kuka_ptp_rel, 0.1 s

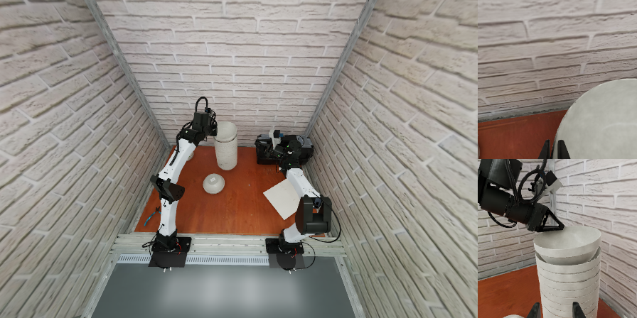R joints 1 89 69 33 -61 11, 420 -151 378, 46 89 10, 89 -46 -2, 23. L joints -22 125 145 -47 -12 -7, 562 110 367, 88 -15 -45, -15 -99 2, 5. Camera -112 -50 877, 64 0 -77, 1 -100 1

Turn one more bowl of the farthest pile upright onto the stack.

R: GRIP(23.8)
L: PTP_REL {A1 0.00, A2 0.14, A3 0.48, A4 -0.34, A5 0.01, A6 0.00}
L: GRIP(0.0)
